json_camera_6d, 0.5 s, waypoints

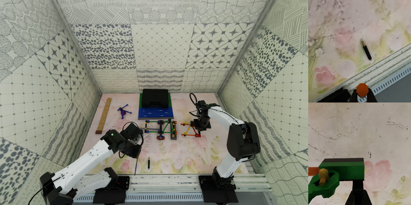R 320 196 869, 3 66 75, 100 4 -8, 10. L -95 288 691, 30 58 75, 88 13 -46, 12. Camera 877, -1 -64 -77
{"right": {"position": [0.320, 0.196, 0.869], "rotation": [0.083, -0.750, 0.657, 0.996, 0.039, -0.081], "gripper": 0.010}, "left": {"position": [-0.095, 0.288, 0.691], "rotation": [0.366, -0.802, 0.471, 0.880, 0.133, -0.457], "gripper": 0.012}}

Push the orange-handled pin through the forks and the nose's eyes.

{"right": {"position": [0.307, 0.181, 0.881], "rotation": [0.036, -0.770, 0.637, 0.999, 0.022, -0.030], "gripper": 0.000}, "left": {"position": [-0.031, 0.264, 0.695], "rotation": [0.831, -0.549, -0.085, 0.419, 0.720, -0.553], "gripper": 0.000}}
